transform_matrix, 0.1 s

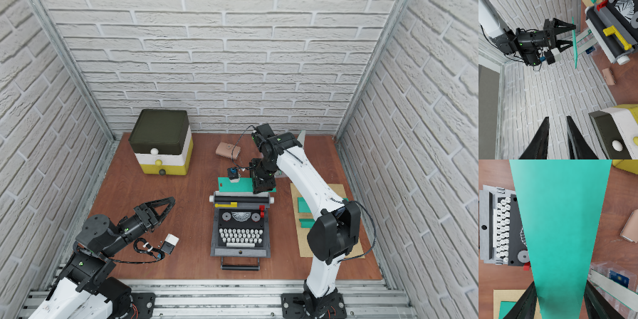R 333 -120 203, 10 26 -96, 98 13 14, 53. L 211 133 291, 68 -74 -1, 24 24 -94, 23. Camera -124 -56 905, 63 -1 -78, 0 -100 1
right matrix: -0.157 0.982 0.103 0.333 0.957 0.126 0.262 -0.120 0.244 0.139 -0.960 0.203; gripper: 0.053
left matrix: -0.695 0.244 0.677 0.211 -0.633 0.240 -0.736 0.133 -0.342 -0.940 -0.012 0.291; gripper: 0.023

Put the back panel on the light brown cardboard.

right matrix: -0.168 0.983 0.080 0.347 0.970 0.150 0.192 -0.195 0.176 0.110 -0.978 0.202; gripper: 0.042
left matrix: -0.712 0.225 0.665 0.210 -0.617 0.252 -0.746 0.131 -0.335 -0.941 -0.041 0.283
